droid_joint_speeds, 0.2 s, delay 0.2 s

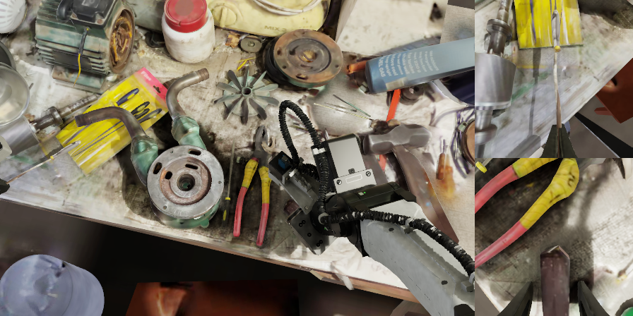R joints 30 105 59 -27 -9 -26, 306 -103 18, 16 27 -95, 84 -54 -1, 45. L joints 41 86 39 -39 36 79, 235 382 49, 42 -41 -81, -65 -76 4, 2. Camera 72 -44 806, 37 9 -93, 23 -97 0

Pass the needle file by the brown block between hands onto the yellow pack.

[0.00, 0.00, 0.00, 0.00, 0.00, 0.00, 0.51, -0.56, 0.17, 0.10, 0.41, -0.13, -0.66, 1.00]
